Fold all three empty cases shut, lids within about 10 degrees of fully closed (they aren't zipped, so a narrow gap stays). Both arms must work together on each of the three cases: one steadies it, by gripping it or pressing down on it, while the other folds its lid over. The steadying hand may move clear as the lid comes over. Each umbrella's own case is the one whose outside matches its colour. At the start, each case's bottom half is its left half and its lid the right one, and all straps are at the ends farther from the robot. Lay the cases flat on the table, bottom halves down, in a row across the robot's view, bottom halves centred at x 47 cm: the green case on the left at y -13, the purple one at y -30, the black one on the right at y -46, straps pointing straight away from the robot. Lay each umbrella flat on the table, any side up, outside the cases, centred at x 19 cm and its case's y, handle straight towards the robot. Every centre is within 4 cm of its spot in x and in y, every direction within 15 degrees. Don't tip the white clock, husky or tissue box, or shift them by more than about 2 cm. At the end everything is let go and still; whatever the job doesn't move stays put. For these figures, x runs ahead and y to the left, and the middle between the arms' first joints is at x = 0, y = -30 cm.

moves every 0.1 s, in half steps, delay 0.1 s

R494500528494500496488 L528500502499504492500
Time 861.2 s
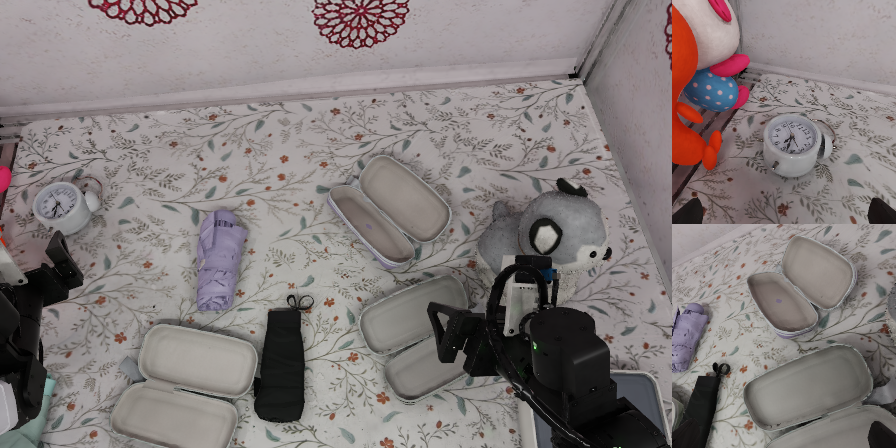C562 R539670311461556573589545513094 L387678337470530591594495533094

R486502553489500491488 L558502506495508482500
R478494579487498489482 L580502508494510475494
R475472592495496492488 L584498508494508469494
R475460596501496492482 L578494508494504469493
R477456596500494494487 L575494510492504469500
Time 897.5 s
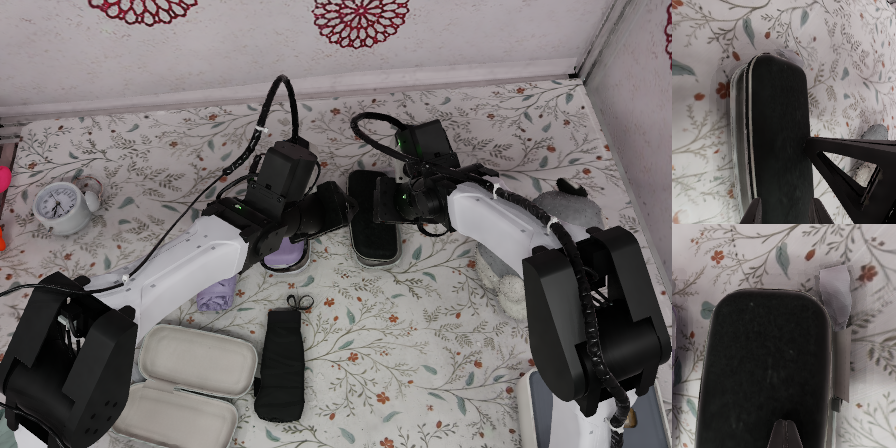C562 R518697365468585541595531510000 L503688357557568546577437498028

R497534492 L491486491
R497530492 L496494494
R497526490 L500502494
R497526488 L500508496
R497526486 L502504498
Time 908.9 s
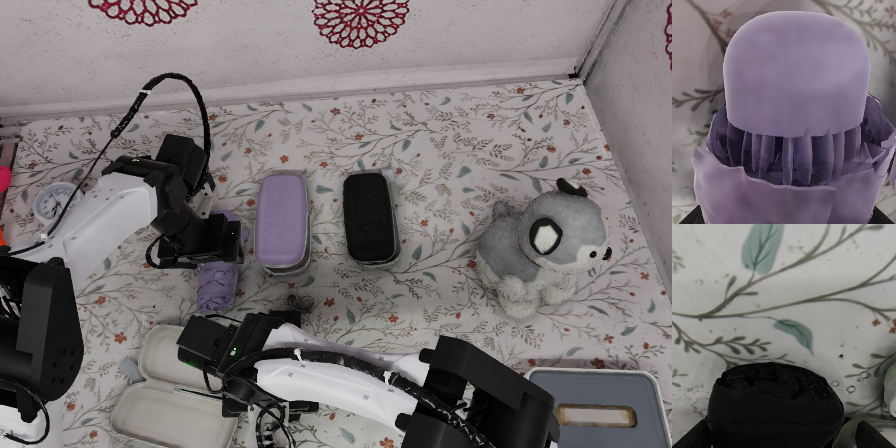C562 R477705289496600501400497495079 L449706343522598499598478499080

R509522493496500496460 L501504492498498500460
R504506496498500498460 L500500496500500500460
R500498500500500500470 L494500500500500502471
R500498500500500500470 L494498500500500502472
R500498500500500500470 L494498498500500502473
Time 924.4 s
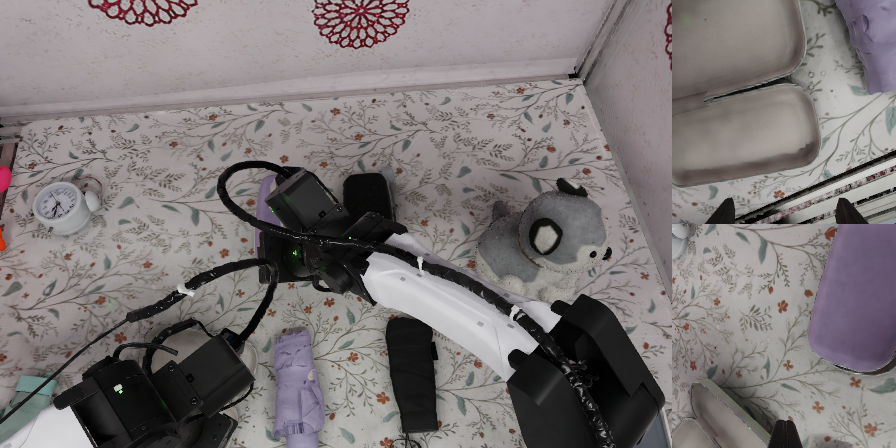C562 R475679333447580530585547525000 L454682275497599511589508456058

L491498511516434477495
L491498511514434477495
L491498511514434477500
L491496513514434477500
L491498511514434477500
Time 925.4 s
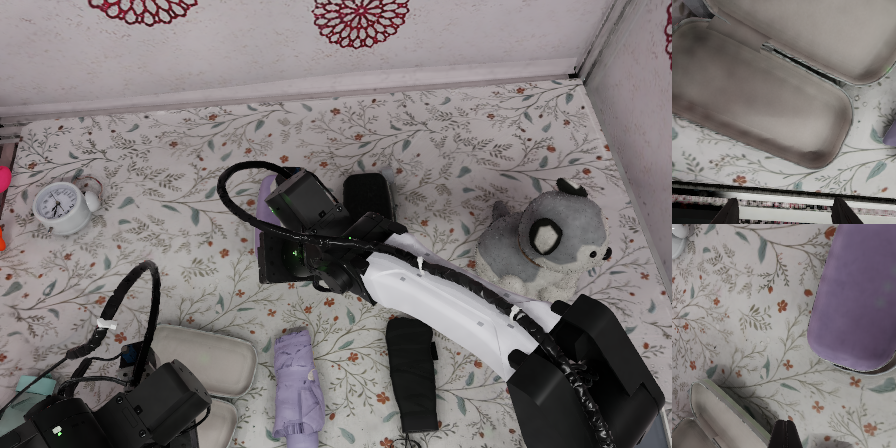C562 R475679333447580530585547525000 L447684270503599516596493526052

L487500511512434477500
L487500513512436477500
L487500511512436477500
L487500511512436477500
L487500511512436477500
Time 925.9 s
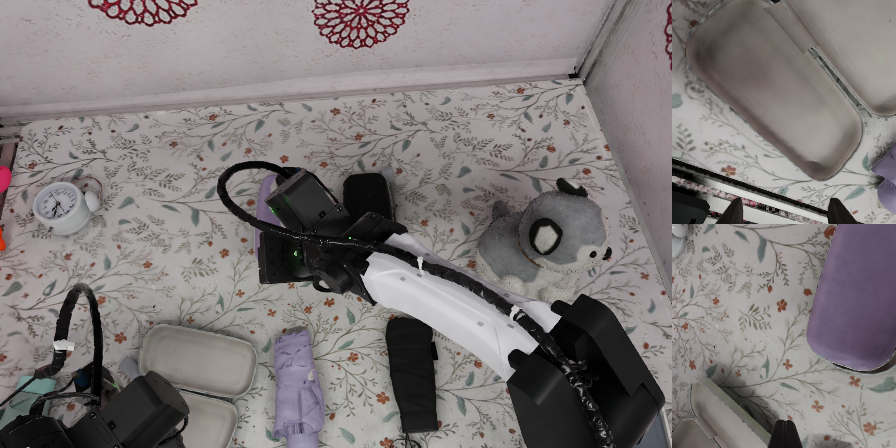C562 R475679333448580530585546525000 L443685269506598519580484557049

L487500511510436477500
L487500511510438479495
L489500511510440479495
L491500509509452483500
L489500509509452483500
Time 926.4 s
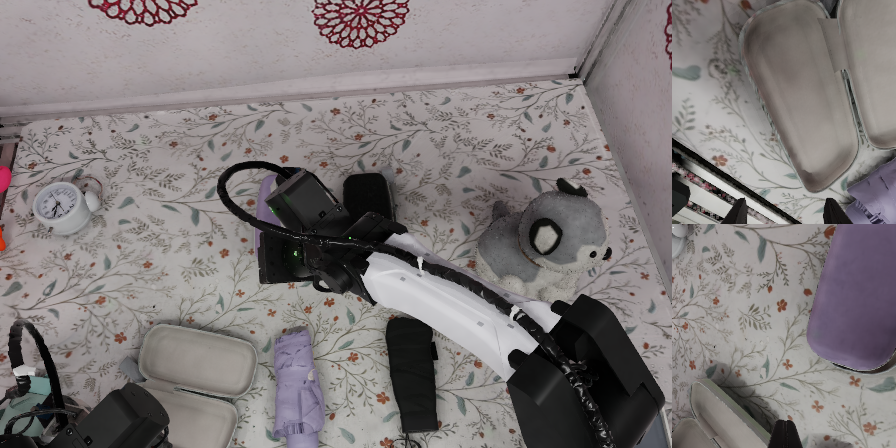C562 R475679333448580530585546525000 L441686267509597523555476580044

L487500509507450483500
L487500511507456485500
L491500511507468490500
L495500512506480494500
L497498512508486497500
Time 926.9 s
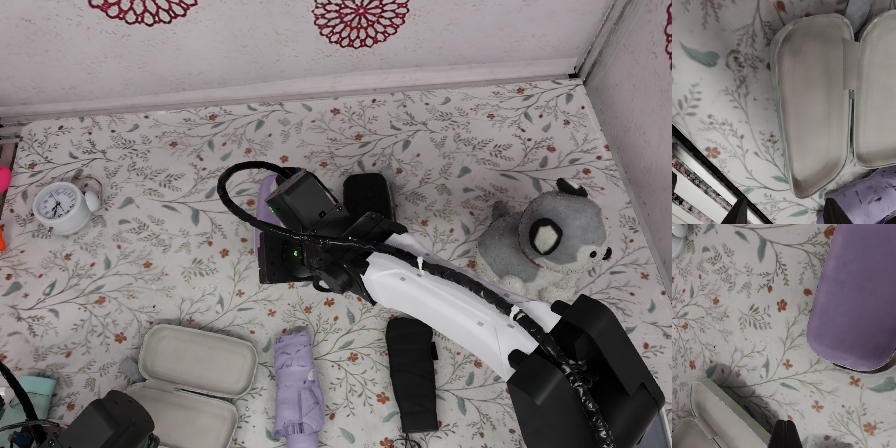C562 R475679333448580530585546525000 L439686267511596526535472589044

L497498512508490497500
L497498512508492497500
L499498512508494499500
L501496512506496498500
L501496510
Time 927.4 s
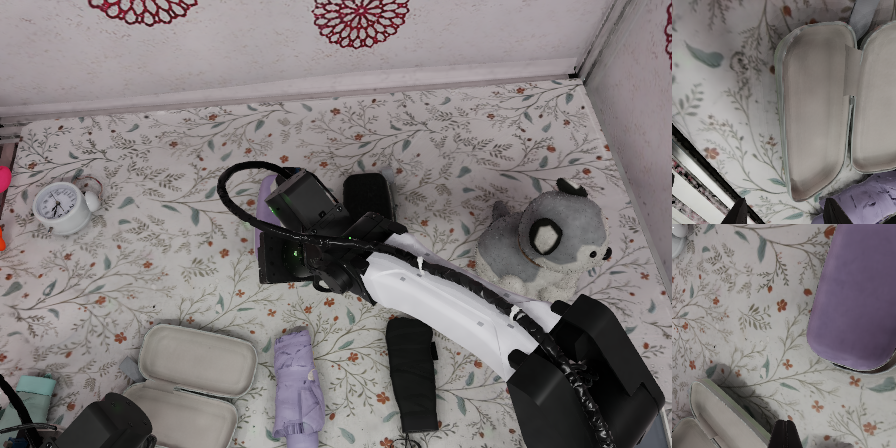C562 R475679333448580530585546525000 L439686267511596528531471591044

L502498506
L502498504
hold
hold
hold
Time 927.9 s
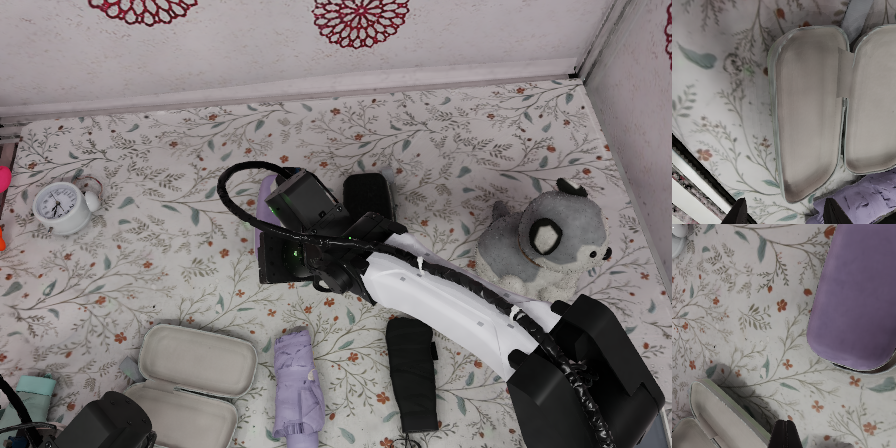C562 R475679333448580530585546525000 L439686268511595529529469590044

hold
L500524502
L500548504
L500564506
L505564510
L513550517504506496500
L515544519504506496500
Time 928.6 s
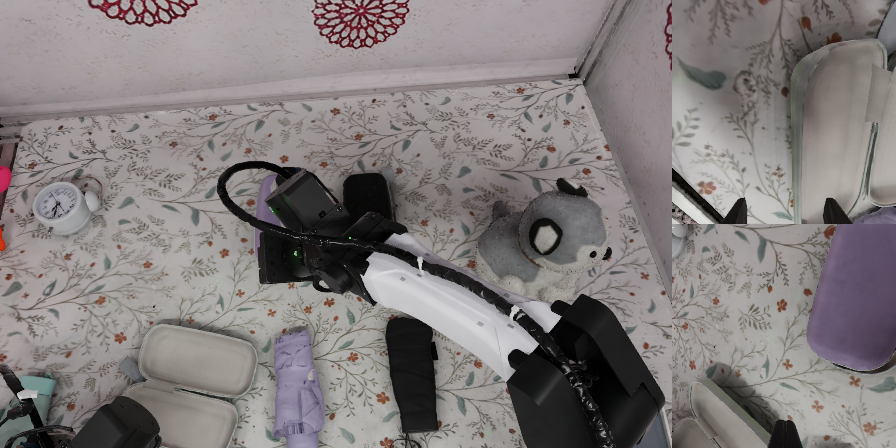C562 R475679333448580530585546525000 L437697268509596528528471591044

L516536521504506494500
L517534519504504496500
L517520515502506496493
L515508511502506496493
L513500507502506496500
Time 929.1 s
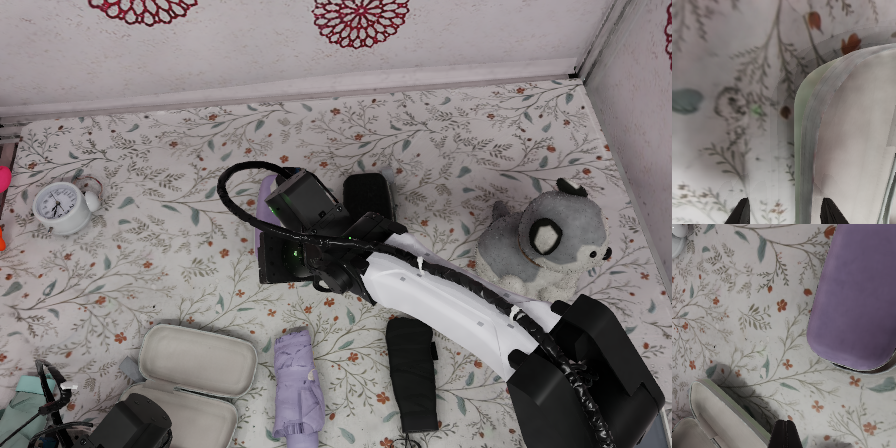C562 R475679333448580530585546525000 L438704271509595529529470591039

L508500503
L506500498
L504500496
L504502496498502498483
L504502496498502498483
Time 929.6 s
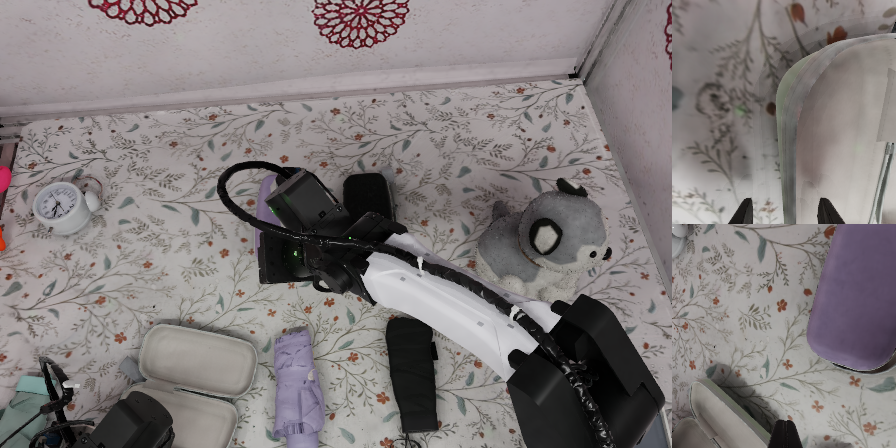C562 R475679333448580530585546525000 L439704272510595530529468590034

L502502496498502498492
hold
hold
hold
L500500500500500500479
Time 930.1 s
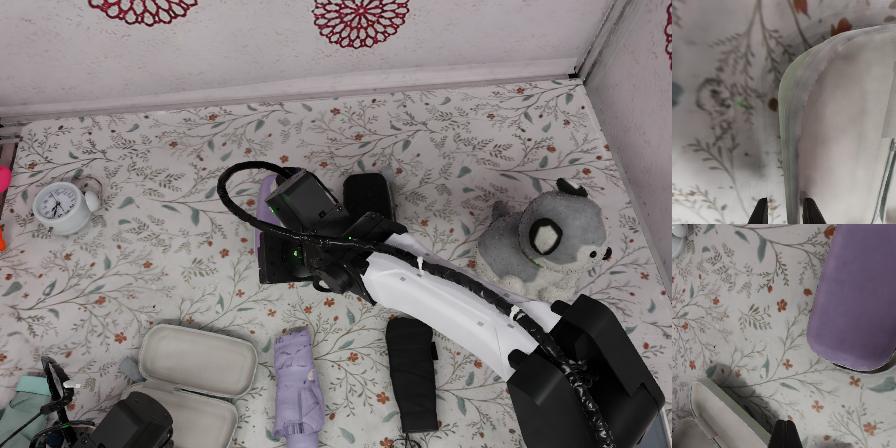C562 R475679333448580530585546525000 L439704271511595529530469590021

L498500500500498500479
L498500500500498500494
L498500500500498502495
L498500498500500502495
L498500498500500502495
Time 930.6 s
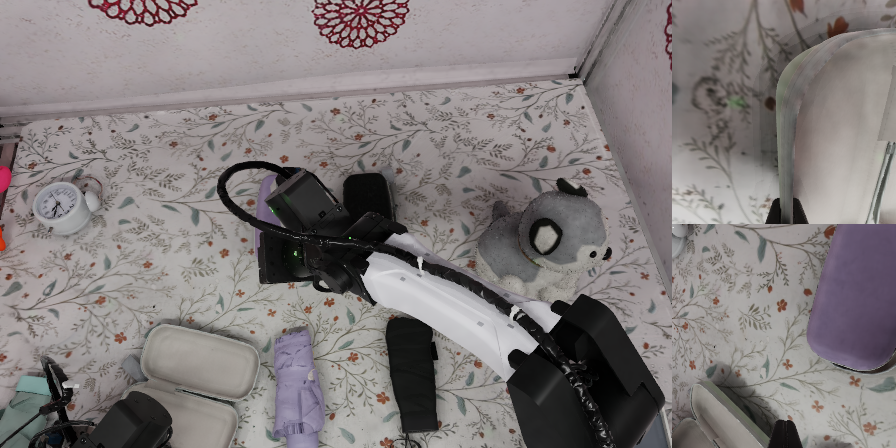C562 R475679333448580530585546525000 L440704271512595530530468590006

L498496500
L498492500
L495468510498500502495
L493446517496502502495
L489448543492512501495
L489464565488522499495
L486486573486536497495
L492492580491550491495
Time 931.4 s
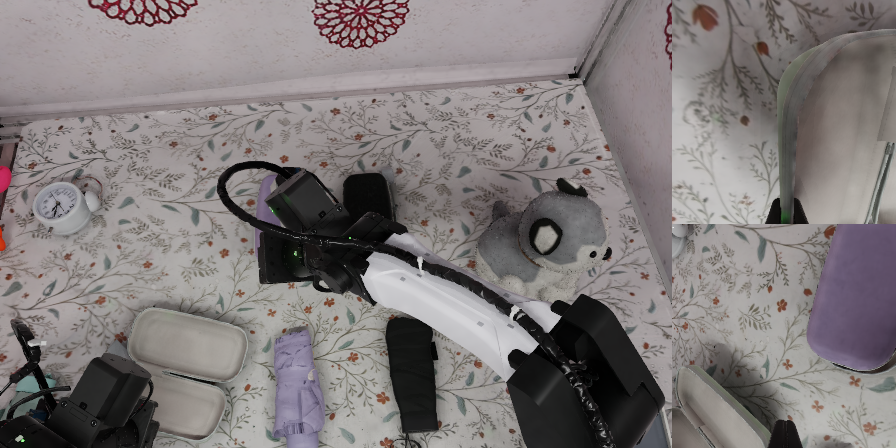C562 R475679333448580530585546525000 L435699278509597522529476593006

L501486588501560482495
L504480599510566479495
L505484595516570477495
L505486591520570475495
L504486585524568476495
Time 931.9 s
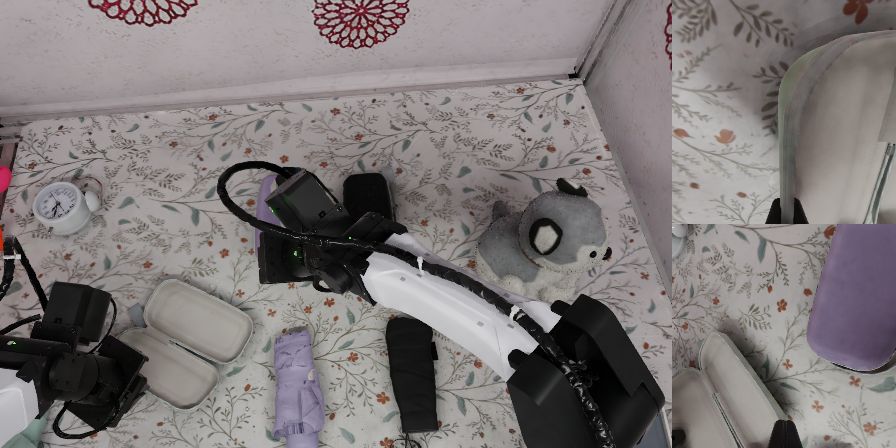C562 R475679333448580530585546525000 L430700292520597511551480583006

L504484585526566476495
R494524500495500510500 L504482583530564476495
R490548497493500517500 L504482583532562476495
R488568497492500523500 L502482576534558479495
R488572497490502525500 L505484567534552481495
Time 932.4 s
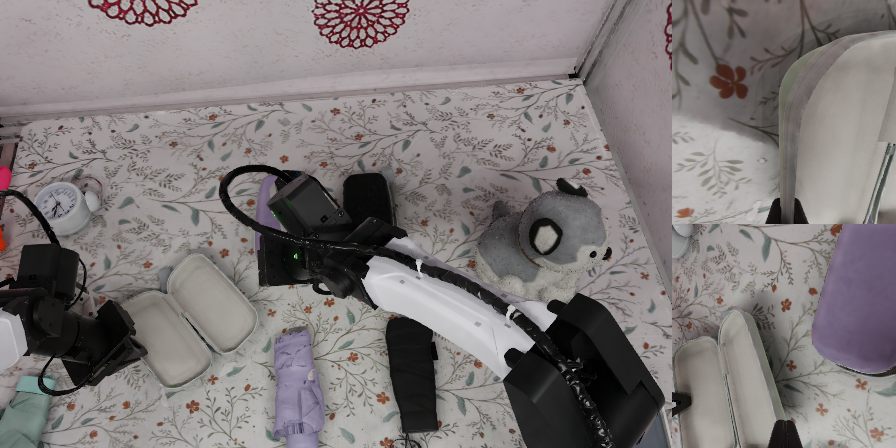C562 R474682332444578528583550526000 L427701305536593510572466560006

R488554505492502525500 L506484557529544482495
R487522513498502522500 L509484543523532486495
R485510513500502522500 L509482541521526486495
R489512509499502518500 L507482537521522488495
R494524504497502516500 L505484537519520487495
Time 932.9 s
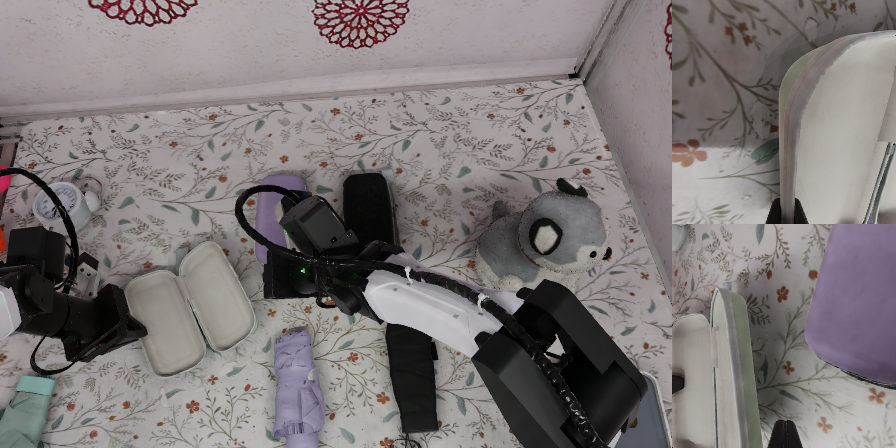C562 R472691331437573526577559524000 L426701311544589511580456540006

R500530502493502512500 L505486535517518487495
R502528502493502512500 L505486535517516487495
R500524504495502512500 L508486533515514489495
R500524504495502512500 L508484533515514489495
R502522502495502510500 L508484531515512489495
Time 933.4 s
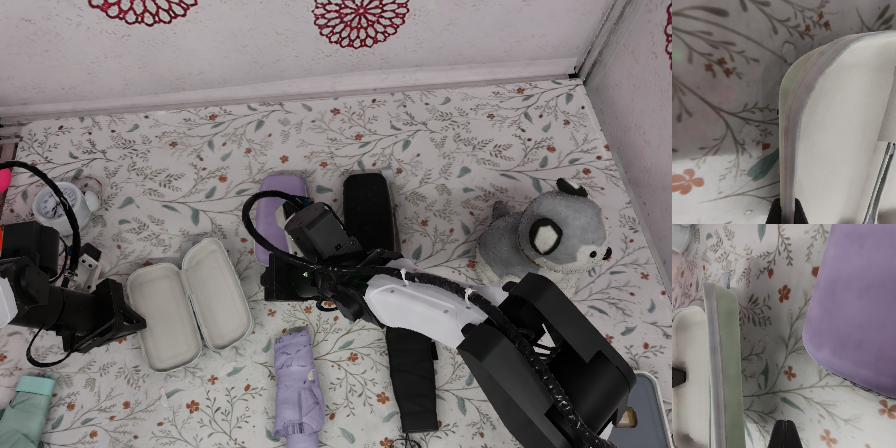C562 R471695332432570524574563523000 L425701314547587512582451530006

R504516500495502508500 L506484525513510491495
R506510500498502506500 L507486519509506491495
R506508502 L509486519509504491495
R508508501 L509486519507504490495
R508510501 L509486519507502492495
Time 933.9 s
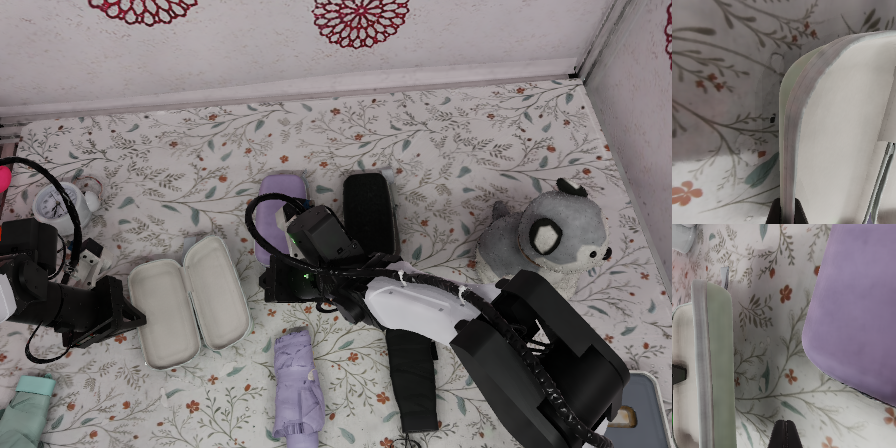C562 R470696332430568524572566523000 L425700316549586513582449526006

R508510501 L507488517506502494495
R504506500 L505492508
L504496504
L502498504
hold
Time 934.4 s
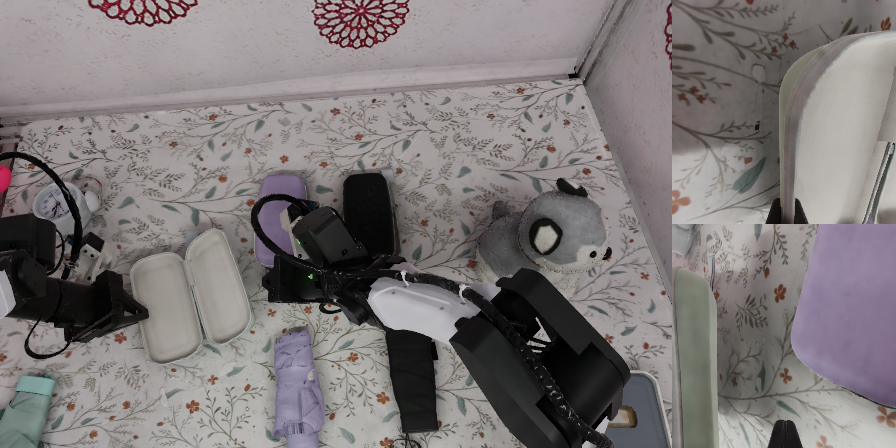C562 R471697332430567524571567522000 L426699318552584514581446524006

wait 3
R472500496498496506500
R444498492495492512500
R431480489495492512500
R423450488499494512500
R433418489505496508500
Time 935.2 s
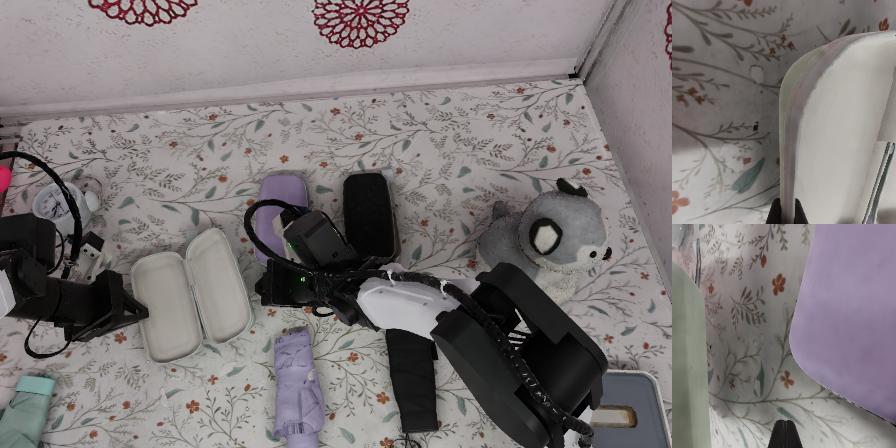C562 R467700331428567520570569520000 L426699318552584515581446524006

R449412490506498502500
R459416489504500494500
R457410487507502492500
R447408482509502493500
R446414478509502493500
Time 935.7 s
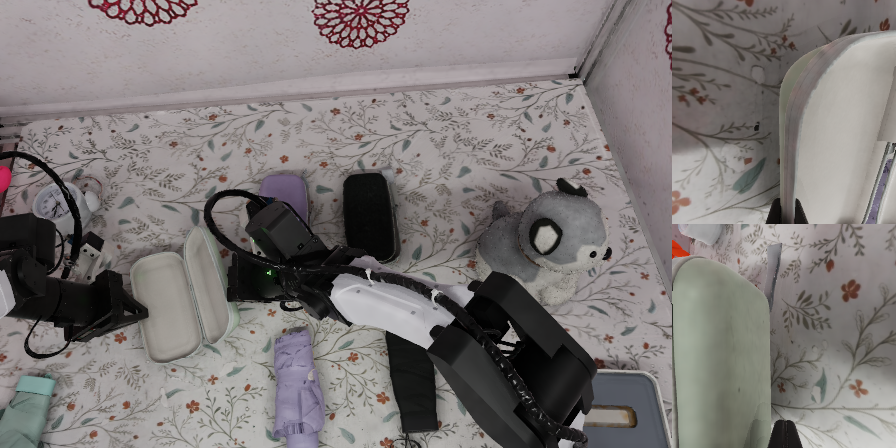C562 R456690329428567519569568522000 L426699318552584515581446524006

R444426478509502491500
R444442478507504488500
R441464479507504487500
R444496478503504484500
R450522478502506480500
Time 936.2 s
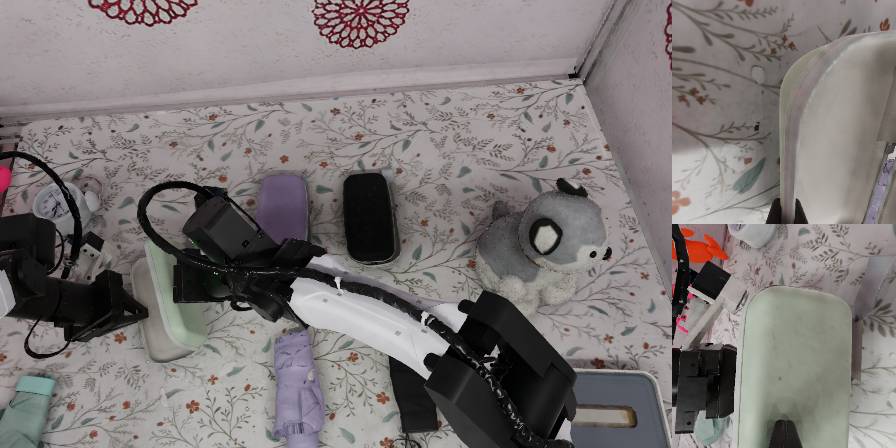C562 R442678324429567521570566527000 L426699318552584515581446524006

R452530478502506480500
R471514512505512482500 L500500526500504500495
R491494543505516482500 L500498552500510502495
R507478569507520483500 L499498570498514502495
R517472586507522483500 L501498568498516502495
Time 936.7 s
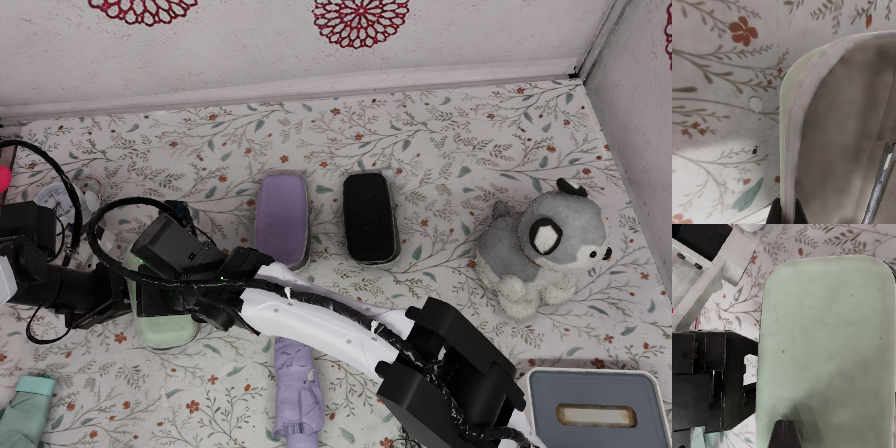C562 R433682323435573522576559526000 L425699325552584515581446522006

R523484586508522481500 L504502556494518504495
R526498580504520476500 L506504549492518503495
R525510572508518481500 L506506549492520503495
R525512570509516485500 L504506548492518503495
R525516568513516491500 L502510548490518505495
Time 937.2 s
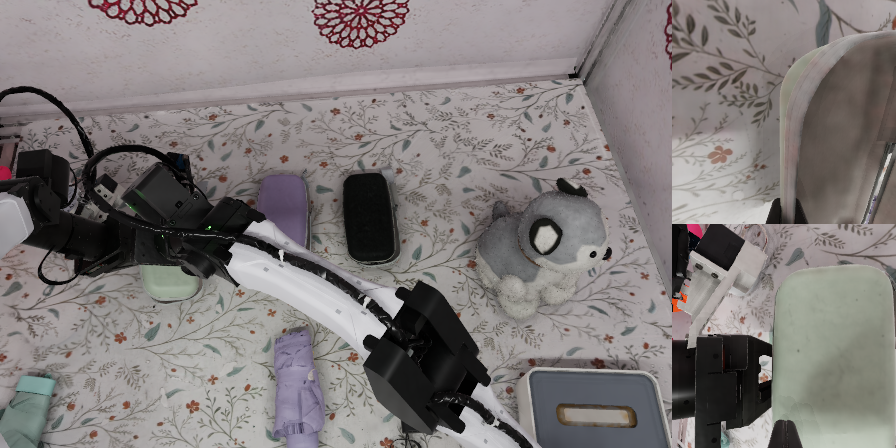C562 R433679340442575532581555519000 L425698343552584513583446514006

R516508575518518497500 L500514546490518505495
R511514571518516499500 L501530534490518505495
R503516566518514503500 L502542520488516505495
R498518548514510503500 L502552498486512505495
R497516534510506501500 L501552486488510505495
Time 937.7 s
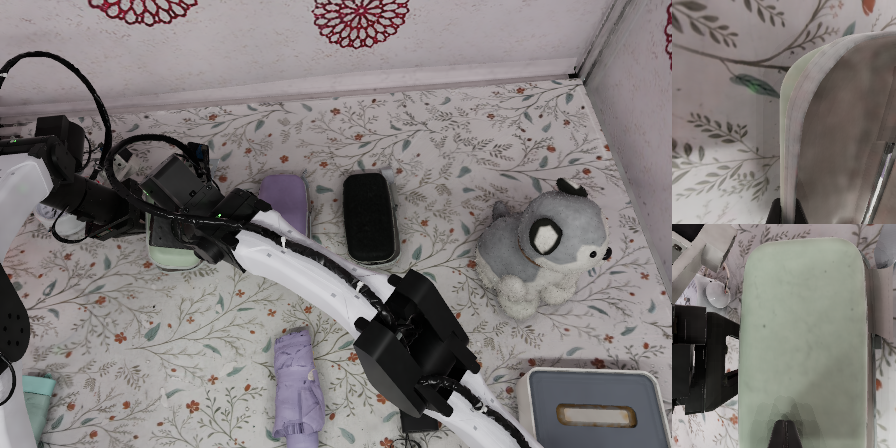C562 R436686351447575540584552514000 L425701357552585509585447507006

R496504522510504501500 L500536480492508503509
R499498516508504499500 L499520482494506504500
R499490514508504499500 L499514484494504504500
R501490512508504499500 L499514484494504504500
R501490512508504499500 L499514484494504504500
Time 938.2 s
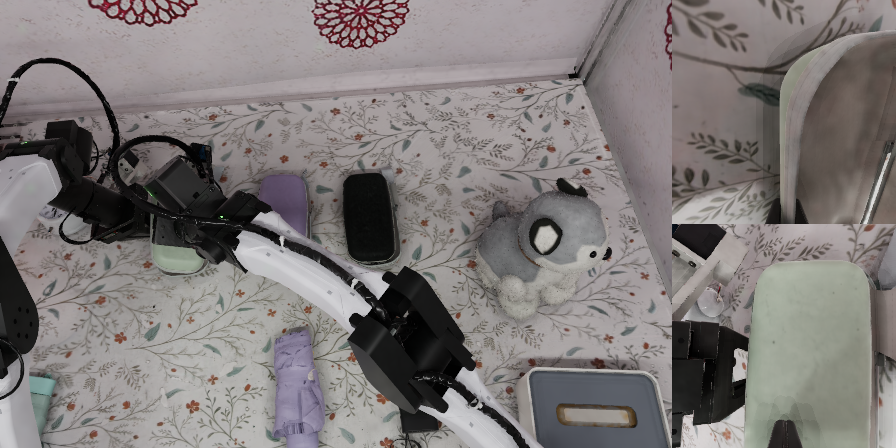C562 R436689353447574541584553514000 L425705356552585506585447507006

R501488512508504499500 L499514484494504504518
R501490508506502498500 L499514484494504504518
R500492506 L501512484494502502510
R498492504 L501512486
R496494502 L501510490
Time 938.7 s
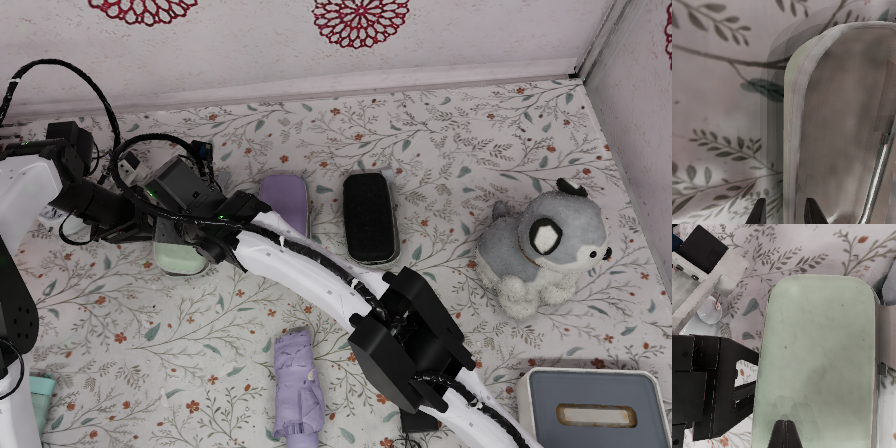C562 R436688354448573544584552514000 L425706355551586504585448506023

L500504496
L486476497
R500504496 L470450498
R506524494496494494500 L462424499
R509538493495490492500 L461410505
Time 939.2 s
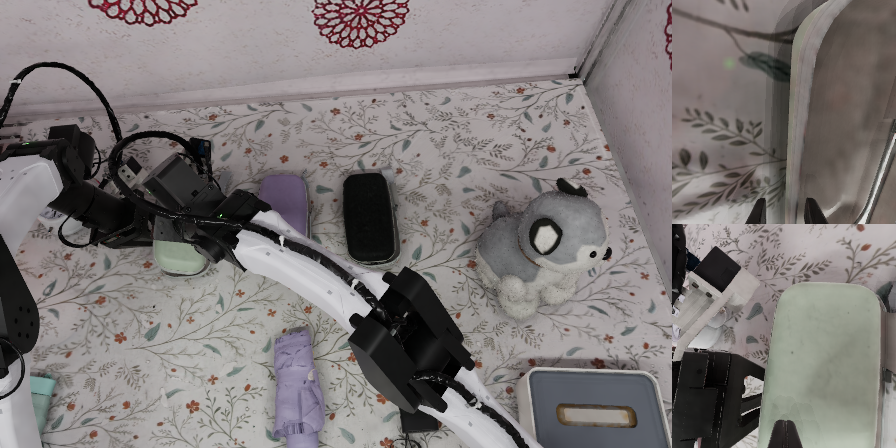C562 R436687355448572545584552515000 L424705353551586500586449507023

R511540493493488491500 L468426502
R507544492492490493500 L476432496502498500505
R502542494492494495500 L482434495502500500505
R500540494492496495500 L484432501
R496534494494496498500 L482436503506498500500
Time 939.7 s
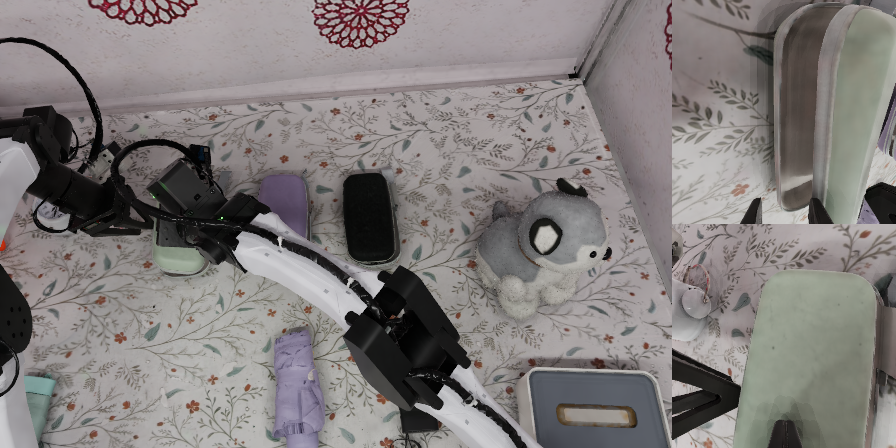C562 R436693355449575543586549517000 L421695353551586500586449506028

R494524494 L482446501
R497510492 L484460499
R496508494 L486466503
R494512494 L488474503504496500500
R494518494496498502500 L487474507506496500500
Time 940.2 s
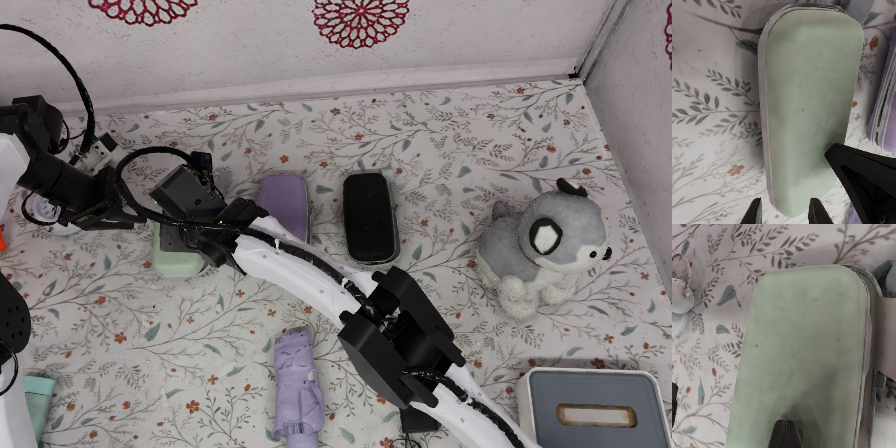C562 R436697355450576542586547517000 L420690353551586499586449506028

R497526492494498500500 L485474509508496501500
R499530492494498500500 L485474509508496501500
R499524490494498500500 L487476509508498501500
R499524490494498498500 L493478508506498500500
R501524488492498497500 L500482504
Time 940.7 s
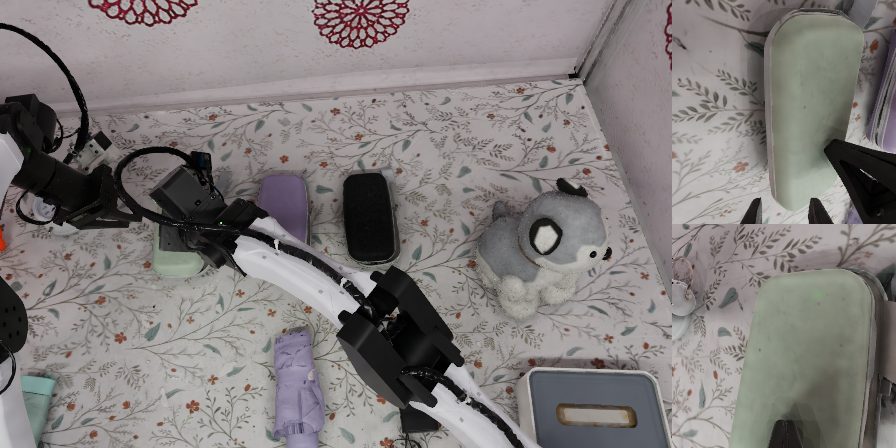C562 R435697355449575542586548517000 L418689353551586501586449507028

R501524490492498497500 L502488500
R503524488492498497500 L502490498
R503524488492498497500 L502490498
R503524488492498497500 L502494498
R505522490494498498500
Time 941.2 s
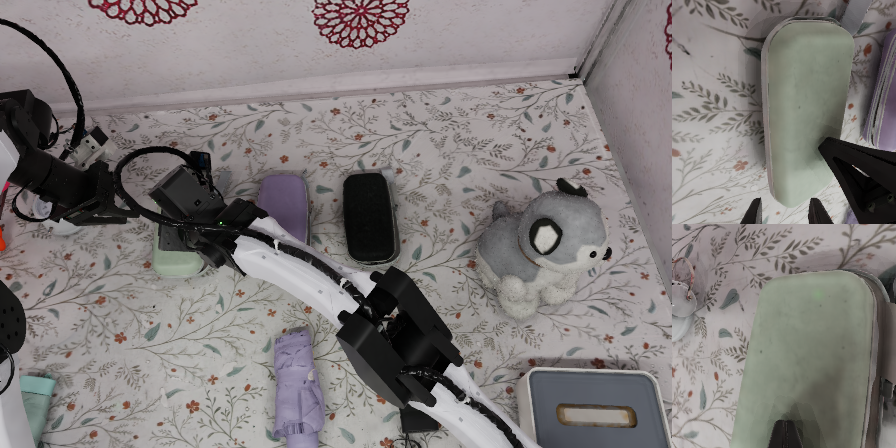C562 R435697356449575542586548518000 L418687354551586502586449506028

R505524490494498498500
R505522490494500498500 L502506498
R507522490494500496500 L502506498
R509522491494500496500 L502506498
R509522493494500496500 L502504500
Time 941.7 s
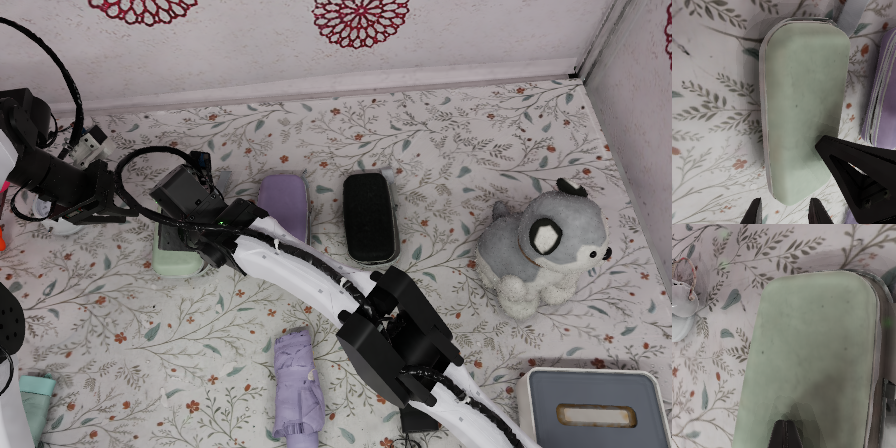C562 R435697356448575542585549518000 L418687354551586503586449506028

R509522491494500496500
R509522491494500494500
R509522491494500494500
R509496493496500498500 L504502474490486501505
R506472496500500500500 L504500448482472505505
R504452496502500504500 L506496426475460506506
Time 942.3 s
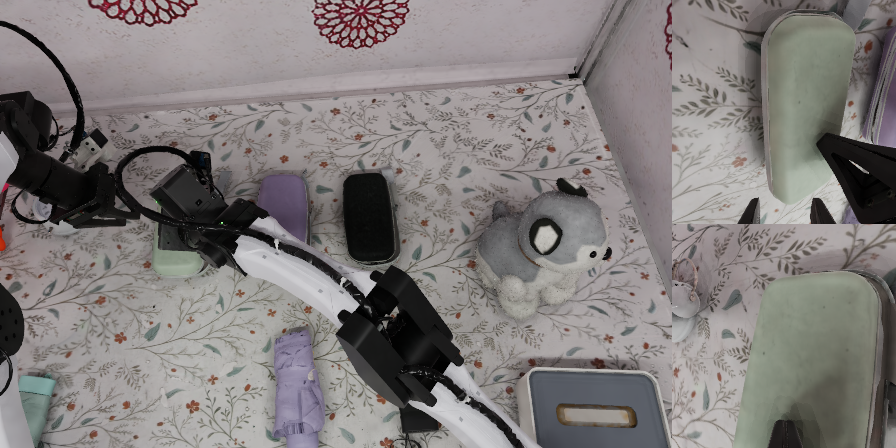C562 R435697356448574542585550518000 L418687353551586502586449507030

R502432496504500506500 L501484434479454510500
R511408493508500507514 L496486444481450513506
R521386492510498507506 L494494443479448514500
R543376485514496503505 L493502439477446514506
R553368488518496501500 L493504437475446514500
